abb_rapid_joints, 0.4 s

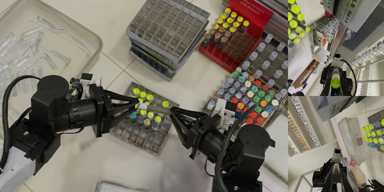R joints 0 64 28 14 -56 90, 292 -72 212, 51 84 -20, -36 0 -93, 13. L joints -14 66 34 8 45 -99, 291 22 212, 47 -83 -28, 51 0 86, 13. Camera 52 -58 970, 33 7 -94, 22 -98 0
T_ROB_R: MoveAbsJ [-0.1,64.2,28.1,14.0,-56.4,89.7], vmax, fine, tool0;
T_ROB_R: g_MoveTo 12.6;
T_ROB_L: MoveAbsJ [-13.6,66.0,33.6,8.4,44.8,-99.1], vmax, fine, tool0;
T_ROB_L: g_MoveTo 12.8;

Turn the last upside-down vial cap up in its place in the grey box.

T_ROB_R: MoveAbsJ [-0.1,64.2,27.8,14.9,-56.4,89.7], vmax, fine, tool0;
T_ROB_R: g_MoveTo 36.1;
T_ROB_L: MoveAbsJ [-13.6,66.0,33.4,8.4,44.8,-99.1], vmax, fine, tool0;
T_ROB_L: g_MoveTo 0.0;
